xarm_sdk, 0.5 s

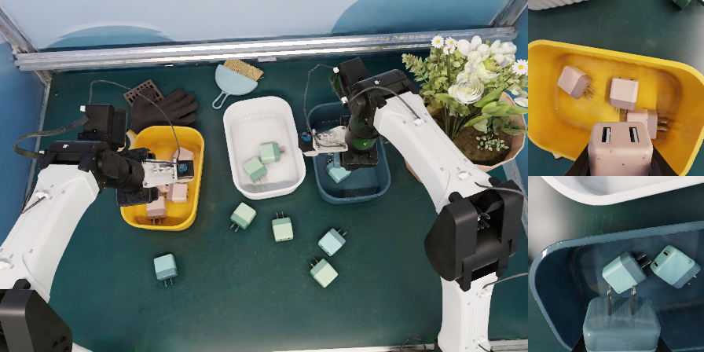R 410 -165 103, 2 1 -100, 100 -7 1, 41. L 369 241 120, 22 -21 -95, -97 -6 -22, 42. Camera 73 20 847, 38 0 -92, -5 -100 -2
right.set_servo_cartesian([409.8, -165.1, 102.8, 179.1, -0.6, 86.1])
right.set_gripper_position(376)
left.set_servo_cartesian([369.5, 241.3, 119.6, -167.1, -12.6, -89.6])
left.set_gripper_position(379)

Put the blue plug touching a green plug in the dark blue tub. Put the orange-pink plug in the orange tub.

right.set_servo_cartesian([419.3, -169.2, 42.6, 180.6, 0.0, 90.1])
right.set_gripper_position(235)
left.set_servo_cartesian([425.0, 257.1, 77.7, -163.0, -17.8, -91.1])
left.set_gripper_position(232)
